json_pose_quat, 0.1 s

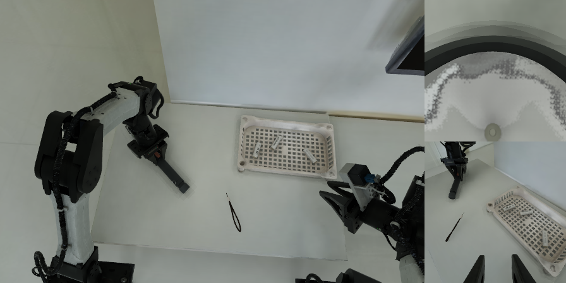R 210 -236 197, 56 68 -48, 76 -65 -1, 28. L 326 187 21, -25 -26 -93, 74 -68 -1, 21. Camera -45 18 874, 46 2 -89, 8 -100 2
{"right": {"position": [0.210, -0.236, 0.197], "rotation": [0.220, -0.781, -0.358, -0.462], "gripper": 0.028}, "left": {"position": [0.326, 0.187, 0.021], "rotation": [0.067, 0.900, 0.396, -0.170], "gripper": 0.021}}

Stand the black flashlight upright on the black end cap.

{"right": {"rotation": [0.221, -0.781, -0.358, -0.461]}, "left": {"position": [0.323, 0.185, 0.016], "rotation": [0.067, 0.899, 0.396, -0.173], "gripper": 0.000}}
